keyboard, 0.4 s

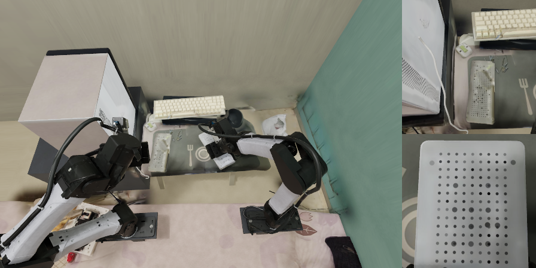R 55 847 505, -26 86 45, 87 0 49, 79. L -237 599 367, -3 59 81, 100 1 3, 91. Camera 902, -2 83 56, 100 2 0

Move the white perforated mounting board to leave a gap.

R> a1 f11 w5 e16 x5
